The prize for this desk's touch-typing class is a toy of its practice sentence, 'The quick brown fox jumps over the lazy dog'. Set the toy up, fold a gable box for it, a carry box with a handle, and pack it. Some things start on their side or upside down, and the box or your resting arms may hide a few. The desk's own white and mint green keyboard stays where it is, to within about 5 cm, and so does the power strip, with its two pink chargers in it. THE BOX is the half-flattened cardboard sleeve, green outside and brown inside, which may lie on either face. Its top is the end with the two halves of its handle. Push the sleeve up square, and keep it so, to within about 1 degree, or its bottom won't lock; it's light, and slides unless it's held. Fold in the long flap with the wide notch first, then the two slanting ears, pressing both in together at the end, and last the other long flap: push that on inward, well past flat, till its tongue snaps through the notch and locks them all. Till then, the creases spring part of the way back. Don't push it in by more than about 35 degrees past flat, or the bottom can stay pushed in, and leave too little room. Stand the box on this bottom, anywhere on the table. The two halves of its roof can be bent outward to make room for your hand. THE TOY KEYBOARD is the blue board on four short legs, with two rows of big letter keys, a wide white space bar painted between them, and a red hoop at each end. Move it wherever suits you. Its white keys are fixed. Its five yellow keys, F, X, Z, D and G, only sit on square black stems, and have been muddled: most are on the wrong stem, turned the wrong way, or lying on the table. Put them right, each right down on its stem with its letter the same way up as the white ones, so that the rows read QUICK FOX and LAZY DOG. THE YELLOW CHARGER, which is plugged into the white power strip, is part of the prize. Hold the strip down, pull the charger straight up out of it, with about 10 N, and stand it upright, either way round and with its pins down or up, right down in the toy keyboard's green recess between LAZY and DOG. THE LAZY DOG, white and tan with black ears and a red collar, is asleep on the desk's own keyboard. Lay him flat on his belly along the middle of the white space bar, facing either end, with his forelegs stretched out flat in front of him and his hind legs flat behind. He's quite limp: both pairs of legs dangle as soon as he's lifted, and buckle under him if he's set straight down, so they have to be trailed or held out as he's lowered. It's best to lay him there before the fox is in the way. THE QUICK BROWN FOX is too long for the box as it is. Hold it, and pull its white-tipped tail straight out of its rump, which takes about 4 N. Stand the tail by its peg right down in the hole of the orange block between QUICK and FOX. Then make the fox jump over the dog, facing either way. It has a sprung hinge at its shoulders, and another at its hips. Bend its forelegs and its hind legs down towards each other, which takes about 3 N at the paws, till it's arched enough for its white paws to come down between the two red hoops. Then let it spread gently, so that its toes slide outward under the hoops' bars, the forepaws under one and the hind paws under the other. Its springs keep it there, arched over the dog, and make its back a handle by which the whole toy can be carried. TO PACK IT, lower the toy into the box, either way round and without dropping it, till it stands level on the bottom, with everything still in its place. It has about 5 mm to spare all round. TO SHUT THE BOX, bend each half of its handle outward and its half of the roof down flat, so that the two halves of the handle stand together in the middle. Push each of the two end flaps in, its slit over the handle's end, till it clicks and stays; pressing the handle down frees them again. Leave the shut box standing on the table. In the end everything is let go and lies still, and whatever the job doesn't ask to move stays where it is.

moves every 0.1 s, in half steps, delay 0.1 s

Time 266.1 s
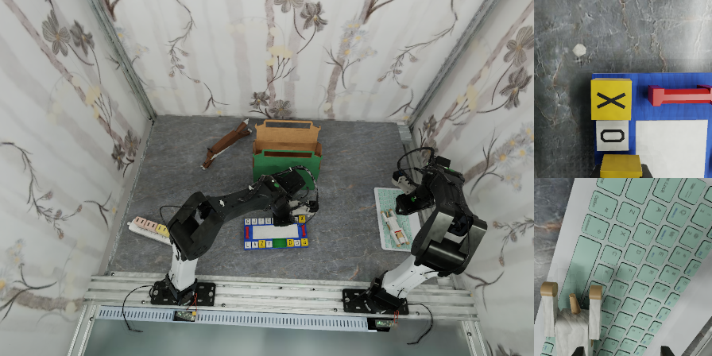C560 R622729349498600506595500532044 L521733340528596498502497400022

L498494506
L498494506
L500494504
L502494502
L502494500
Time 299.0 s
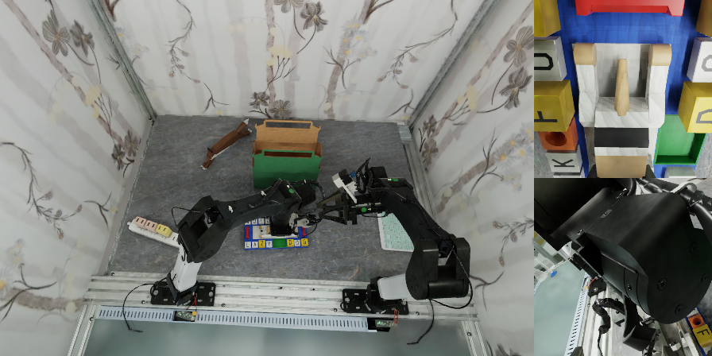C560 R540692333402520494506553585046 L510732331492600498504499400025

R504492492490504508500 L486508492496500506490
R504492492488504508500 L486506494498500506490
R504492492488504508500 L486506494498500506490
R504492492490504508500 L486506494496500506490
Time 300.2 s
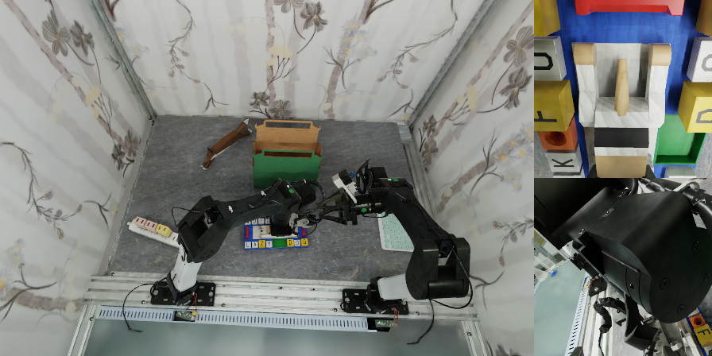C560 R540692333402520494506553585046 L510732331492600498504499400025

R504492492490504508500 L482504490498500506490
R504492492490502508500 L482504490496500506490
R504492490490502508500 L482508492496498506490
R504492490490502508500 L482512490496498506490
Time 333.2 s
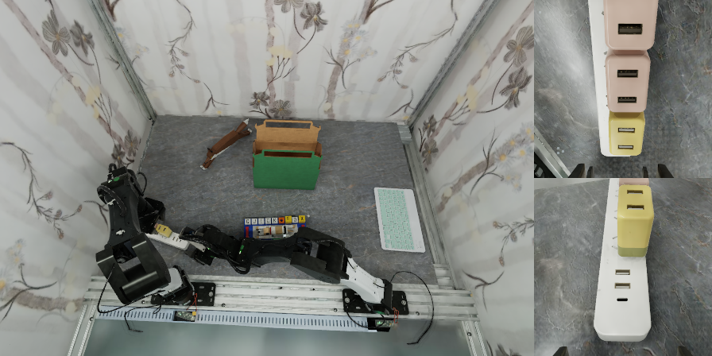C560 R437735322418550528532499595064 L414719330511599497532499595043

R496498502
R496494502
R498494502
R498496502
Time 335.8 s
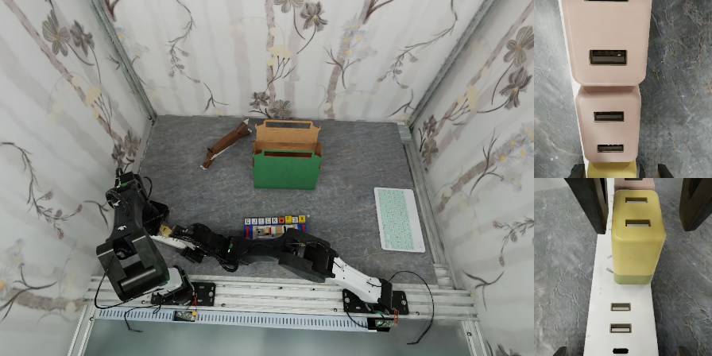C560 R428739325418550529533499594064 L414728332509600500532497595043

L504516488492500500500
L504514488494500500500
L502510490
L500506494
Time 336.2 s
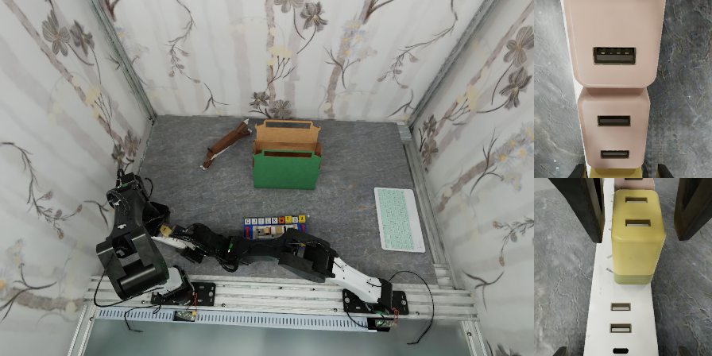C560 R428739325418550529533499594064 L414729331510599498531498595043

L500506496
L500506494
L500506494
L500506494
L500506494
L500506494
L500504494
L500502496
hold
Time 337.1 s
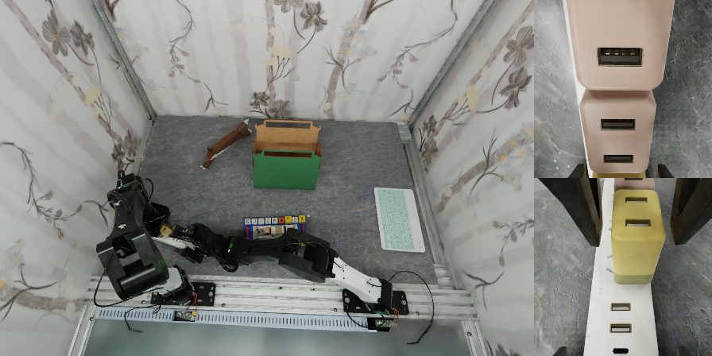C560 R428739325418550529533499594064 L414730331510599498531499595044

hold
R502500500500500500460 L500500498498502500460
R502500500500500500460 L502500498498500500460
R502500500500500500460 L502500498498500500474
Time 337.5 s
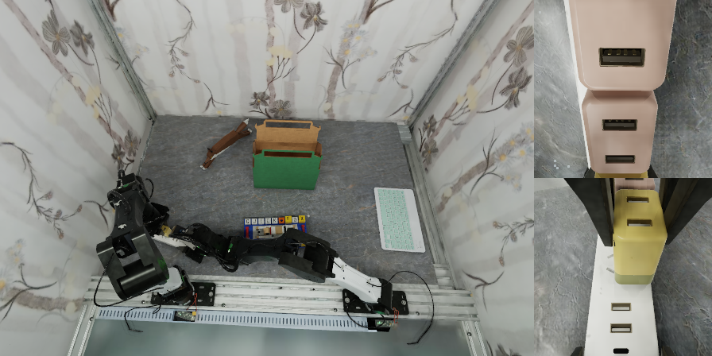C560 R428739325418550529533499594044 L414730331510600497532499595027

R502500500500500500460 L502500498498500500474
R502500500500500500460 L502500498498500498474
R502500500500500500460
R510516498498500494490
R516532496498500490490
R524548494496500484490
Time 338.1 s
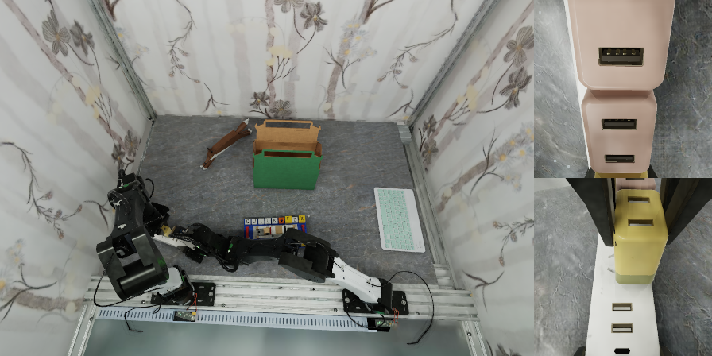C560 R428739325418550529533499594042 L414730331509600497532500595027

R530564492494500478490
R536580489492500472490
R544596487490500468490
R550612485489500462490 L500492500500500500490
R558626483487500458490 L500484500
R558626483487500458490 L500478502
R556622483487500458490 L500470504502500500490
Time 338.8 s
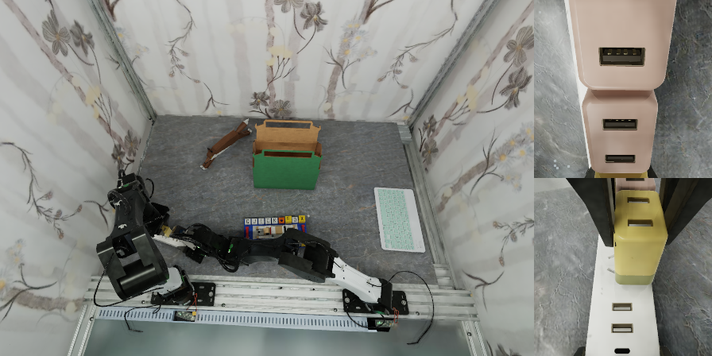C560 R428739325418549529533499594042 L414730331509600497532500595027

R556622483487500458490 L500464504
R556622483487500458490 L498458506506500500490
R556622483487500458490 L500452506506500500490
R556624483487500458490 L500448508508500500490
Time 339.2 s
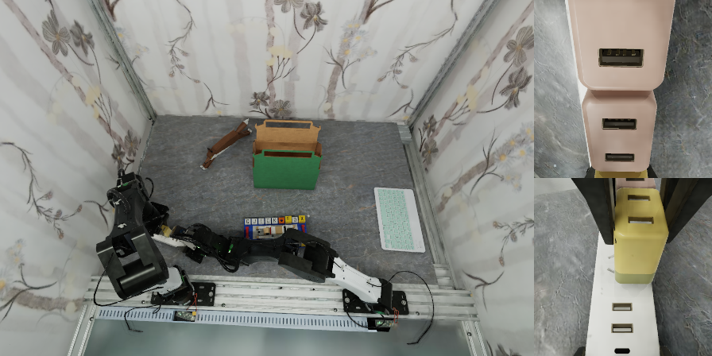C560 R428739325417548529533499594042 L414729331509599496532501595027

R558628483487500456490 L502444506506502500490
R560632483487500454490 L502450504506500500490
R562634483485500452490 L504456504506500500490
R564640481485500450490 L504462502506500498490
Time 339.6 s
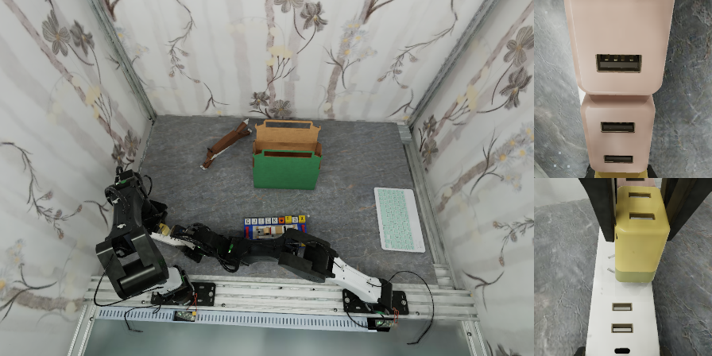C560 R427738325417547530533499594043 L413726331509600496532501595027

R556624485487500456490 L502462504506500500490
R556622485487500458490 L502464502506502500490
R556622483487500456490 L502462502
R556622485487500456490 L502462500506502500490
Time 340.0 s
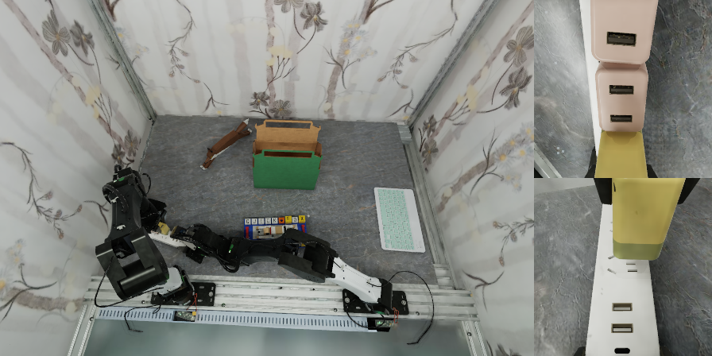C560 R428739325417548529533499594042 L414723331510599495532502595027

R556622485487500456490 L504460500504500500490
R556622485487500458490 L502464500
R556622485487500456490 L502470502
R556622485487500456490 L502478500
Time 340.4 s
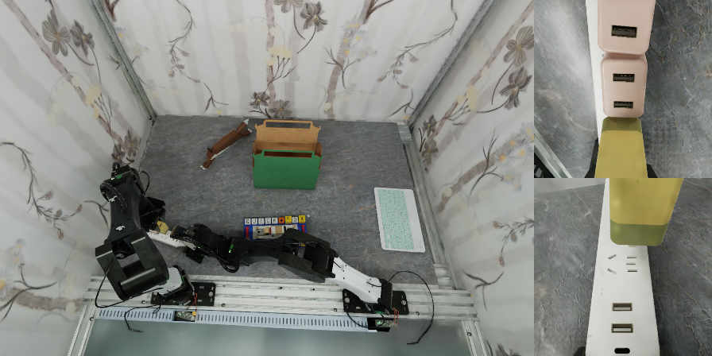C560 R428739325417548529533499594042 L414720331510599494532502595027

R556622485487500456490 L502480502506502500490
R556622485487500456490 L502480504508502500490
R556622485487500456490 L500480504508502500490
R556622485487500456490 L500480506508500500490
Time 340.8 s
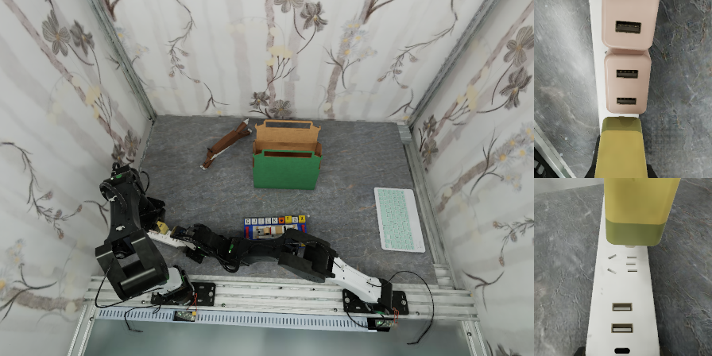C560 R428739325417548529533499594042 L414720330510599493532503595027

R556622485487500456490 L500480506508500500490
R556622485487502456490 L500480506508502502490
R556622485487502456490 L500480506508502502490
R556622485487500456490 L500480506508502500490
R556622483487500458490 L500480506508502500490
R556622483487500458490 L500480506508500502490
R556622483487500456490 L500480506508500502490
R556622483487500456490 L500480506508500502490
R556622483487500456490 L500480506508502502490
R556622483487500458490 L500482506508502502490
R556622483487500458490 L500480506508502502490
R556622483487500458490 L500480506508502502490
R556622483487500456490 L500480506508502502490
R556622483487500456490 L500480506508502502490
R556622483487500456490 L500480506508502502490
R556622483487500458490 L500484506508500500490
R556622483487500458490 L500490504
R556622483487500456490 L502496502
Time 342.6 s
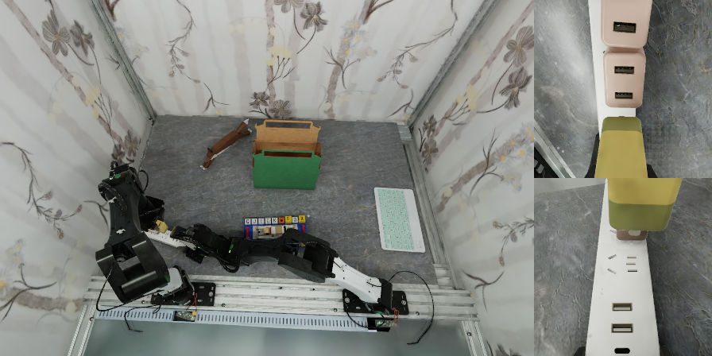C560 R428739325417548529533499594042 L414718331509600496532501595027

R556622483487500456490
R556622483487500458490
R556622483487500458490
R556622483487500458490
R546600487489500464490
R536576489492500472490
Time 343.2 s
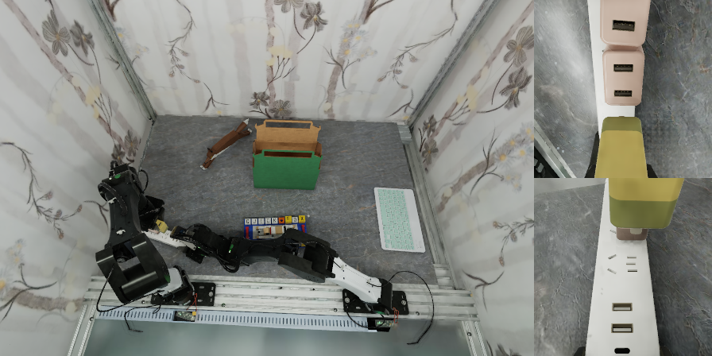C560 R428739325417548529533499594042 L414717331509599496532500595027

R528554492494500478490
R518534496496500484490
R510514498496500490490
R502492500498500496490
R502494500498502496525
R502494500498502496525
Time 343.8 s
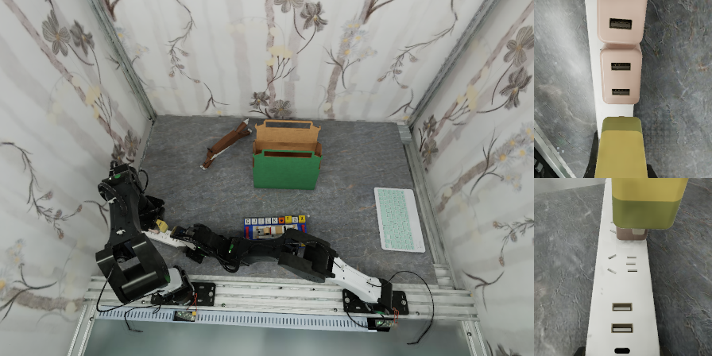C560 R428739325417548529533499594043 L414717331510599497532500595027

R502494500498502496522
R500488502
R498484502
R496484502
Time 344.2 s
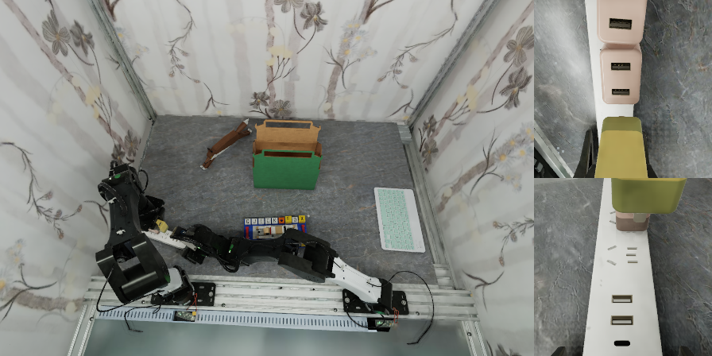C560 R429741325419550529533499594066 L414717331510599497532500595027

R496484502
R496482502
R516460496
R534438489
R536428487
R530396490502500506500 L498472500
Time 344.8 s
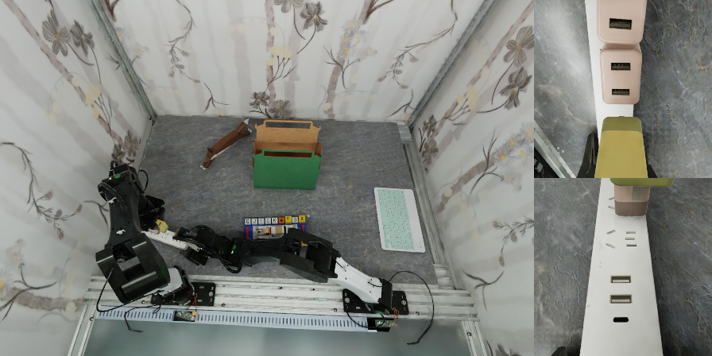C560 R433741323420553528533499594066 L414717331510599497532500595027

R522372492504500510500 L500444500
R516360494502500508500 L500450498
R506356496502500508500 L504474490
R500384496 L508500482492500496490
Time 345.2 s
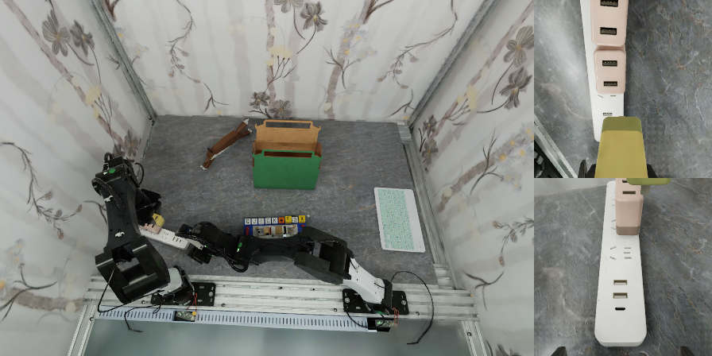C560 R436729322419552529533499594066 L413710333508600500532497595027

R496416498 L524498482492516498490
R498440498 L540490485494532498490
R526450490 L546486487496540500490
R552444483502500506500 L546484487498540500490
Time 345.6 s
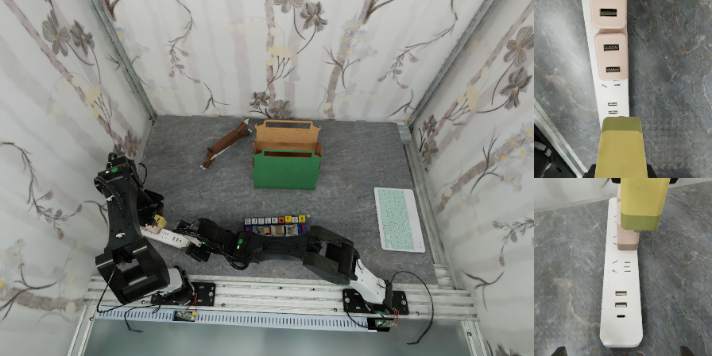C560 R437723322420553528533499594066 L417709331509600497540499592027

R576442475502500508500 L540484487498536500490
R550432483504500514500 L526490490498524500490
R544428491506502518500 L524492492498524500490
R550434495506504518500 L526494492498526500490
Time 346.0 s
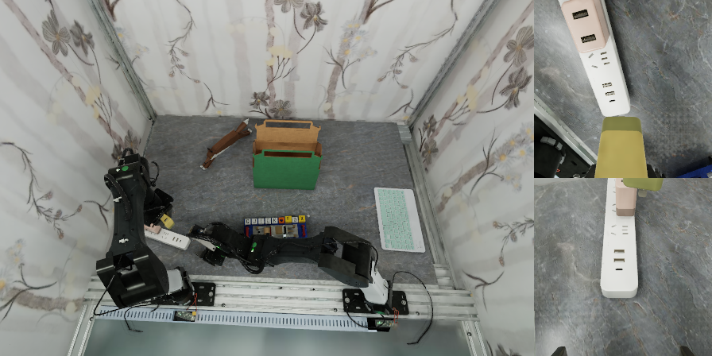C560 R449723319422556528533499594066 L423707331509599495555499584027

R574444493504504514500 L532492492498532502490
R550442499504504514500 L524492492498524502490
R548436507506506516500 L522492492498524502490
R554440511506508516500 L522492492498526502490
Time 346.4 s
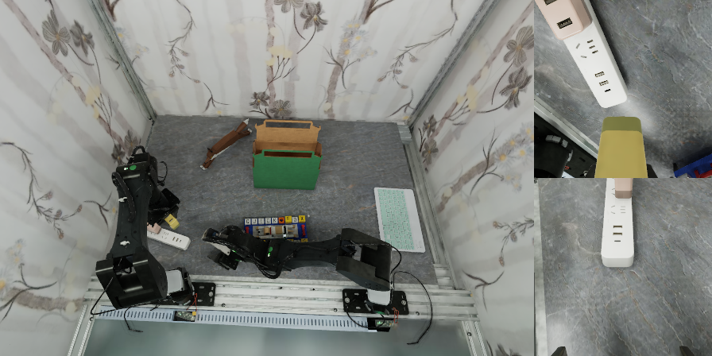C560 R459722316422556528533499594066 L427706330509599494565499576027

R578450511504510514500 L530492492500532502490
R554450517504510514500 L520494492500524502490
R552446523504512514500 L520494492500526502490
R558450523504512514500 L522496492498528502490
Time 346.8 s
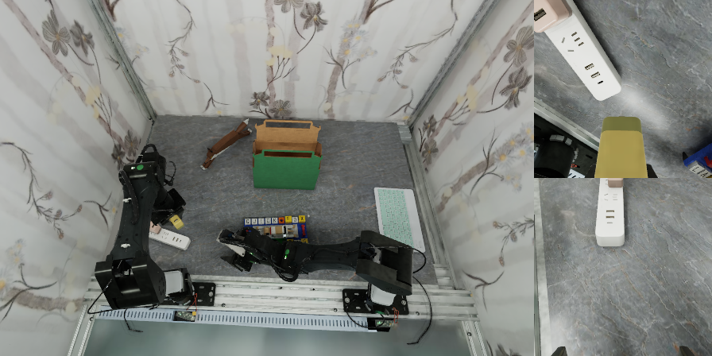C560 R470721315422555529534499594066 L431705330508599493575498566027

R582458523504514512500 L528496494498532502490
R558456523504512512500 L520496494498524502490
R554454525504514512500 L518496494500524504490
R560458527504514512500 L520496494500526504490
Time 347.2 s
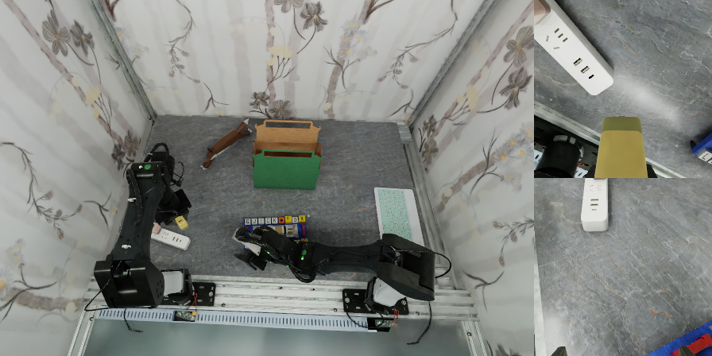C560 R481720316422554533538499592066 L435704329507599492583498555027

R582466529504518510500 L526494494500532504490
R560466525504514510500 L518496494500524504490
R556466527504516510500 L516496494500524504490
R564472529504518508500 L518498494500526504490
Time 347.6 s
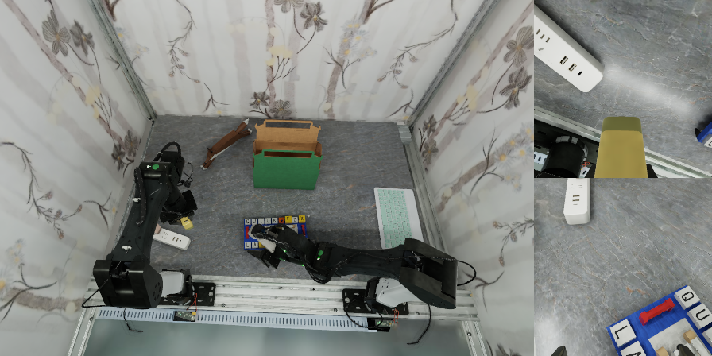C560 R492718318423552537543499590066 L440704329506599492590498543027

R585476533504522506500 L524496494500532504490
R562474527504518506500 L516496494500524504490
R562476529502520504500 L516498496500524504490
R569486533500522502500 L518498496500526504490
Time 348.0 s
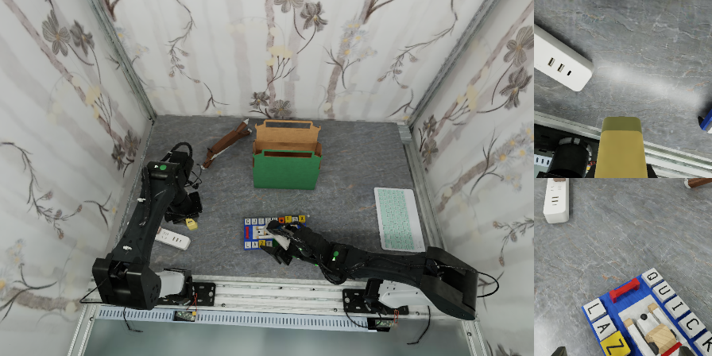C560 R503716321425550544550499587066 L444703328505599491595498531027

R589492539500526500500 L526498496500532504490
R568490529500520500500 L516500496498524504490
R566490529500522500500 L516500496498526504490
R571494533500524500500 L518502496498528504490
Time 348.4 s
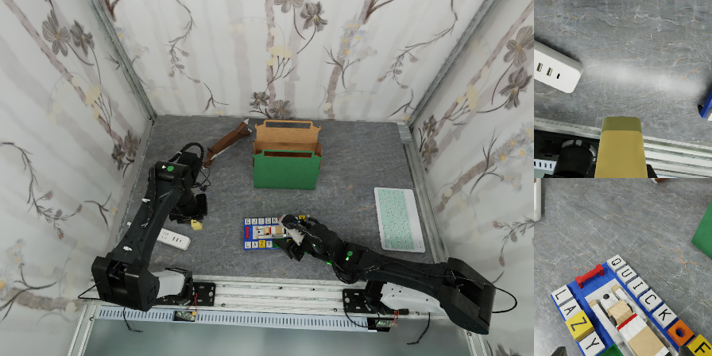C560 R513715325429549551558499581066 L448703327504600491598497518027

R587496541500530500500 L526502496498532504490
R567494533500524500500 L518504498498524504490
R565492533500526500500 L518506500498524506490
R569496537500528500500 L520506500496528506490
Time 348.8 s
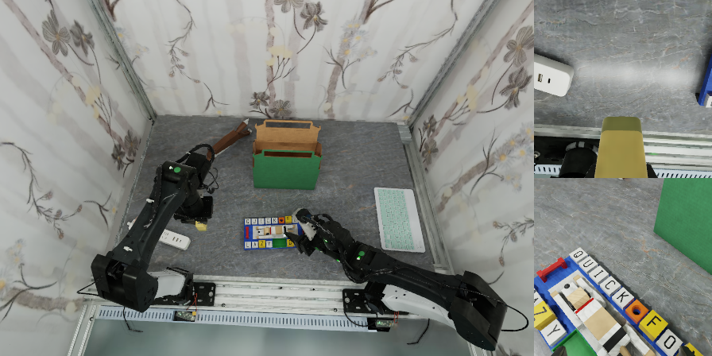C560 R524715330436549559567499574066 L451702327503600492600497504027

R585496547500534500500 L528506500498532506490
R589494551500536500500 L530506500498534504490
R587494553500538500500 L530508498498536504490
R581494549500534500500 L530508502498534504490
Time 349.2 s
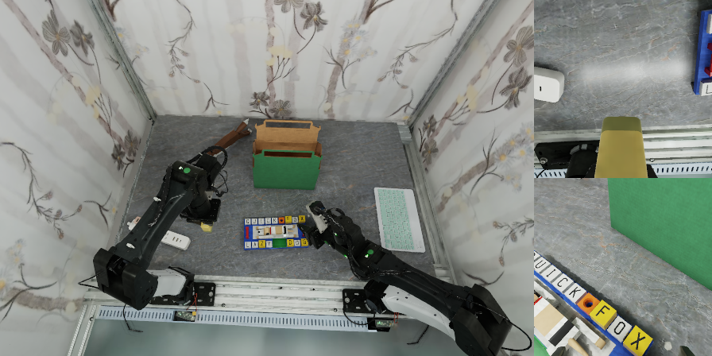C560 R536715337446549569579499562066 L456702326501600491599498488027

R579496551500534500500 L532508502500536504490
R579494553500534500500 L534508503500536504490
R575492553500534500500 L534510503500536504490
R571492557502532500500 L536510505502534504490
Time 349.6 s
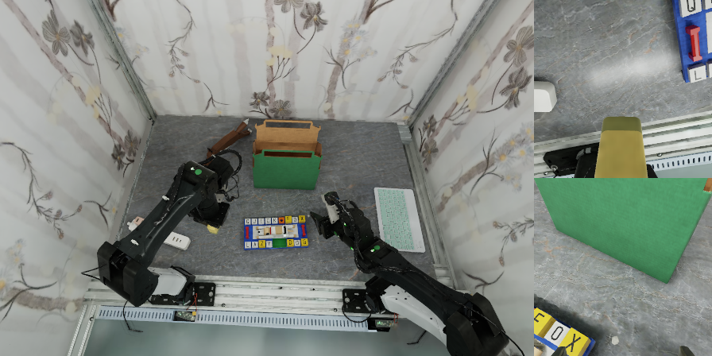C560 R548716345461550577589499546066 L462702325499599490595498470027

R567484563504532502500 L536512505502534504490
R567472573508532504500 L538512505502534504490
R543458559512522506500 L526510510502524502490
R539448565516520506500 L528510510502524502490
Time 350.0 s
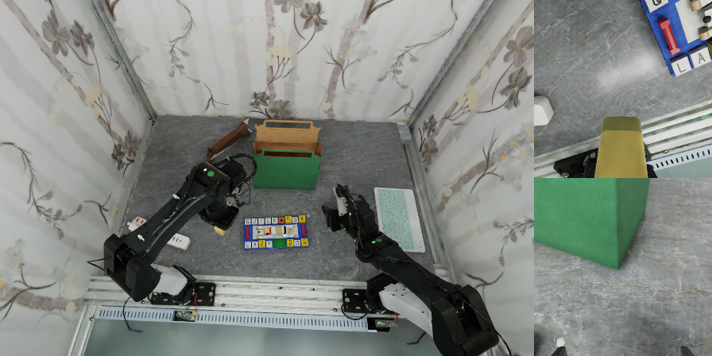C560 R560721352475556579595499530066 L467703324497599490589498454027

R543446571516520506500 L532512508504528502490
R557452583514526504500 L542512505504534502490
R541454565514518504500 L532512508502526502490
R537452567516516504500 L530512510502524502490
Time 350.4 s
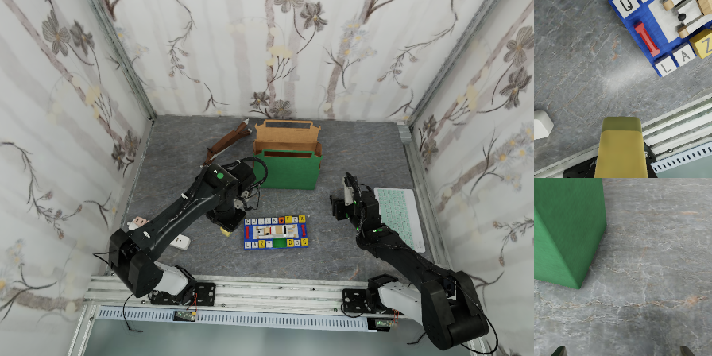C560 R568720361485555582598499519066 L472704323496599490582498442027

R541454573516516504500 L534514509502526502490
R553456587514520502500 L544516505502532502490
R539454569514516502500 L534516505502526502490
R533452571516512502500 L534516507504526502490
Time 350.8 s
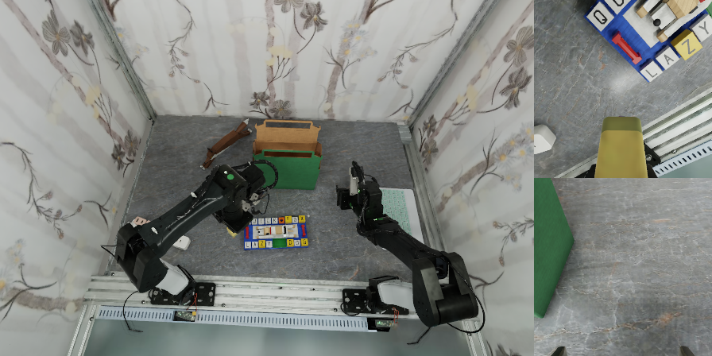C560 R574720369493555583600499510066 L477705323494599491574498432027

R533454579516512502500 L536516507504528502490
R543458595514514502500 L546518505502532502490
R533460575514512502500 L538518505502526502490
R519456548514506502500 L546520505502530502490
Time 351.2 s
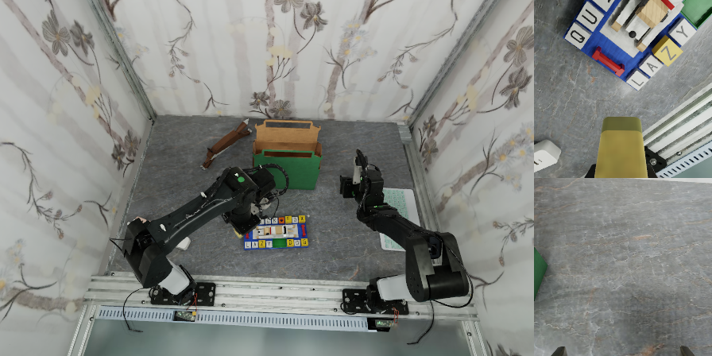C560 R579720379498554584600499503066 L482706323493599492564498423027

R508458526512502502500 L556524503502538502490
R506460520512502500500 L574530503502548502490
R506462520512502500500 L580536501502552502490
R506462520510502500500 L582538501502552500490
